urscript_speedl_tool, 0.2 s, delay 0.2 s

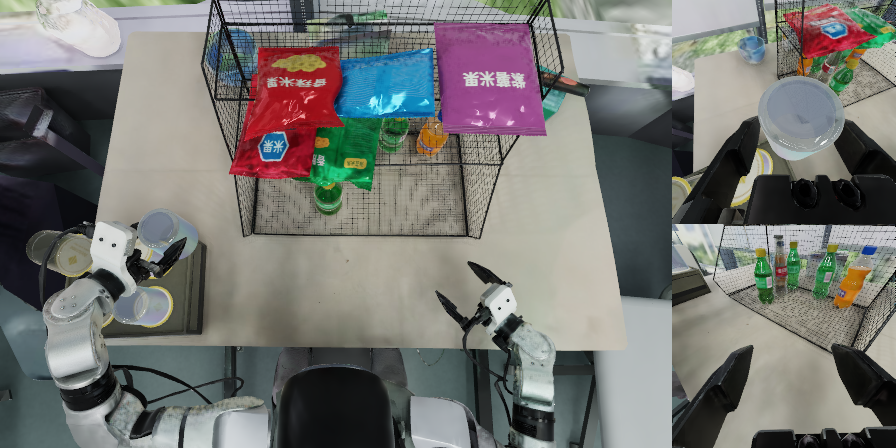R 224 727 84, -60 34 72, 77 1 64, 81. L -287 593 146, 34 55 76, 92 -2 -39, 68. Camera 843, -1 96 26, 100 1 0

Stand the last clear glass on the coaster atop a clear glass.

speedl(in_tool([0.000, 0.000, 0.000, 0.00, 0.00, 0.00]), a=5) # right
rq_move(1) # right
speedl(in_tool([-0.027, -0.085, -0.025, 0.24, -0.03, -0.14]), a=5) # left
rq_move(80) # left
